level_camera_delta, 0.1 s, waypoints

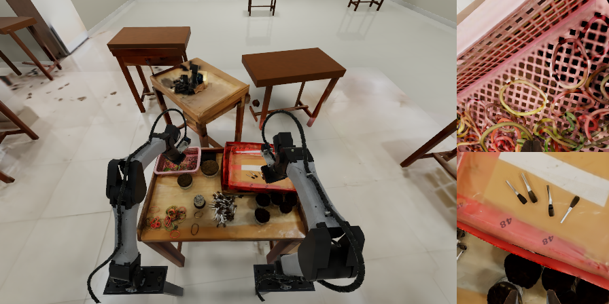R 162 631 404, -12 93 33, 95 1 32, 22. L -262 768 587, 4 96 29, 84 12 -53, 3. Camera 816, 0 76 65, 100 0 0

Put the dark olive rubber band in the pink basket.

R500501499500499499501 L499505500499499500497
